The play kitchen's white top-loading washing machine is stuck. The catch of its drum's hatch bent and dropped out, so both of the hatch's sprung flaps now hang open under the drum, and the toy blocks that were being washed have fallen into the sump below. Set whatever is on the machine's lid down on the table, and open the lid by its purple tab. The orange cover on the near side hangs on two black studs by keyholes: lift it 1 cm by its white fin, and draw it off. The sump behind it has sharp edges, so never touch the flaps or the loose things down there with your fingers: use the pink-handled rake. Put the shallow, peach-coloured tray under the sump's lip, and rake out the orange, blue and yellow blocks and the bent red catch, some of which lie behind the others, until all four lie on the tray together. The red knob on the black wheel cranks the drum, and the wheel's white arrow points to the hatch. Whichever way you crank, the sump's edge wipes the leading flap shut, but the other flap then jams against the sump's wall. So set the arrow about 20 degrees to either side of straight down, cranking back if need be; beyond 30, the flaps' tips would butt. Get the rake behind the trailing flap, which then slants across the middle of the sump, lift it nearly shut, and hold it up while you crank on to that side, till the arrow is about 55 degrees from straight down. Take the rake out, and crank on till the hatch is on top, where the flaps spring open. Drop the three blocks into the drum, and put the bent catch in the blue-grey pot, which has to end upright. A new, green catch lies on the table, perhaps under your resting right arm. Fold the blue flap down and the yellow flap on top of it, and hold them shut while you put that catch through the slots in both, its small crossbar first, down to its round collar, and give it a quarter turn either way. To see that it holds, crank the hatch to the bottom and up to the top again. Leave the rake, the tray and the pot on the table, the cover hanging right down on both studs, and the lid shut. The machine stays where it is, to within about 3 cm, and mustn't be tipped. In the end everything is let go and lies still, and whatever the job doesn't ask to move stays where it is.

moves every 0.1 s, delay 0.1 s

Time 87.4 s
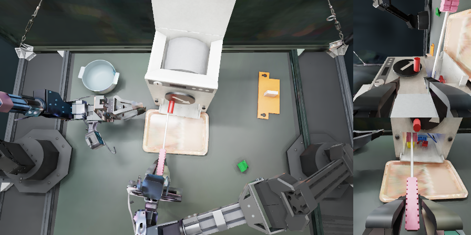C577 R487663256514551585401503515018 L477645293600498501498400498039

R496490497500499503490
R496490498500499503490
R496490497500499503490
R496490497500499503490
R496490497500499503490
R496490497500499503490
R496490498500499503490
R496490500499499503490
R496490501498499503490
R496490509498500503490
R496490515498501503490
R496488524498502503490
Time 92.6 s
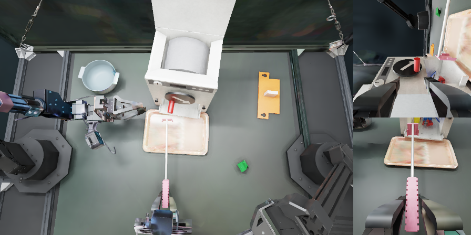C577 R491665232503559580400502502018 L477645293600498501498400498039

R500494494
R500494494
R500494494
R500494494
R500494494
R500494495
R499494496
R499495498
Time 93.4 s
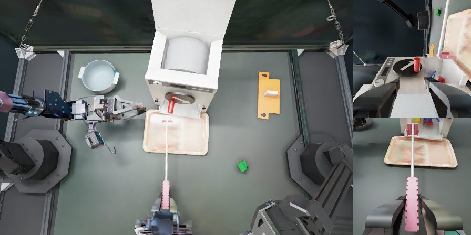C577 R491665231502559580400502501018 L477645293600498501498400498039

R499495497
R499494497
R499494498
R499494498
R499494497
R499494498
R499494498
R499494498
R499494498
R499495497
R499494497
R499494497
R499495497
R499495498
R499495497
R499494497
R499495498
R499494497
R499494497
R499494497
R498492500
R498491503499500501490
R496489510499502501490
R495486517498503501490
R493485527498505501490
R491483533497506502490
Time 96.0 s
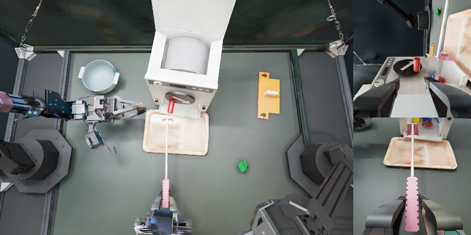C577 R490664235504560580400502503018 L477645293600498501498400498039

R491486535498506502490
R491488535498506502490
R491490532499504502490
R490489531499504503490
